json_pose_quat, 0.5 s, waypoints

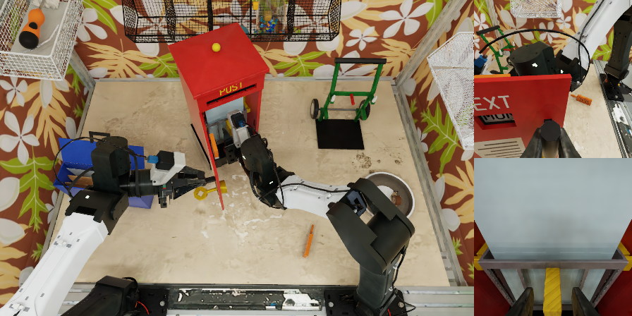R 440 41 153, 88 42 -23, 43 -90 0, 36. L 246 103 258, 17 -96 -21, -98 -17 0, 17. Camera -5 10 855, 45 2 -89, 1 -100 -2
{"right": {"position": [0.440, 0.041, 0.153], "rotation": [0.139, -0.764, -0.174, -0.606], "gripper": 0.036}, "left": {"position": [0.246, 0.103, 0.258], "rotation": [0.404, 0.596, -0.500, 0.482], "gripper": 0.017}}

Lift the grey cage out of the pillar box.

{"right": {"rotation": [0.138, -0.764, -0.175, -0.606], "gripper": 0.016}, "left": {"rotation": [0.403, 0.596, -0.500, 0.482], "gripper": 0.011}}
